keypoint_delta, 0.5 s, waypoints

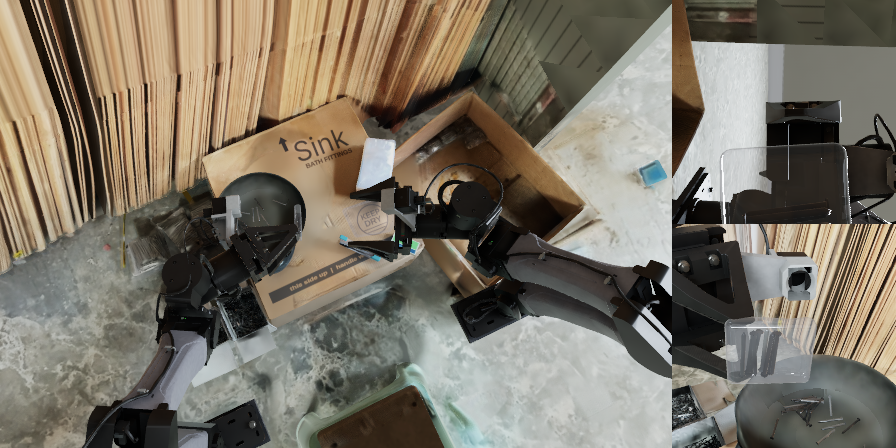R 33 850 229, -100 8 5, 5 3 100, 79. L -76 851 203, 85 7 52, 5 -100 5, 36. Camera 1243, 0 97 25, 100 0 0

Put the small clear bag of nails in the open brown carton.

R493498500505485491494479482 L499497500500522495505449500
